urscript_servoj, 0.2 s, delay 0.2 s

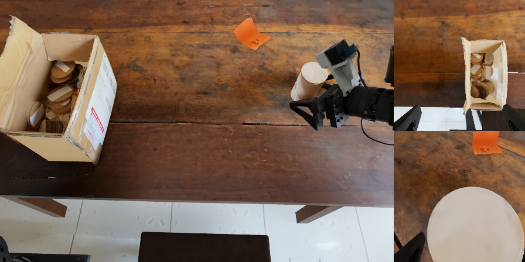R joints 1 103 33 25 -35 -27, 367 -206 25, 57 59 -58, 69 -72 -5, 93. L joints 13 77 97 -83 6 11, 279 357 313, 46 1 -89, 1 -100 -1, 94. Camera 19 18 503, 47 2 -88, 3 -100 -1
servoj([0.0155, 1.8001, 0.5678, 0.4421, -0.6137, -0.4717]) # right
rq_move(4) # right
servoj([0.2276, 1.3478, 1.6981, -1.4469, 0.1012, 0.1986]) # left
rq_move(0) # left

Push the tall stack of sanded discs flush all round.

servoj([-0.0388, 1.8712, 0.7241, 0.2474, -0.7938, -0.7250]) # right
rq_move(0) # right
